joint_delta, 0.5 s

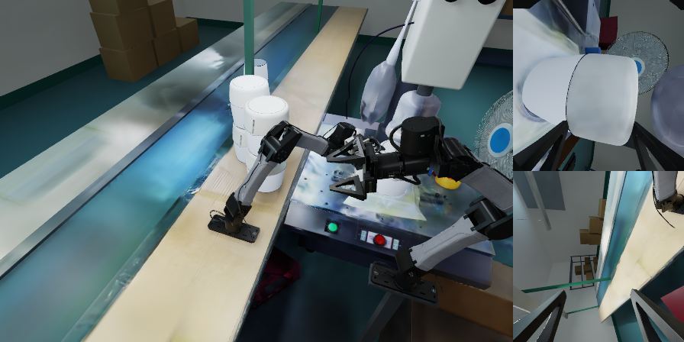R joints 106 62 95 -46 0 87, -91 -13 477, -29 93 -24, 11 -22 -97, 91. L joints -39 126 93 15 31 -82, 430 -149 184, 31 -91 -27, 9 -25 96, 88. Camera -615 -27 910, 70 28 -65, 36 -93 0

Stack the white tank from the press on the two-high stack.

R500500500500500500501 L499476538444500501481
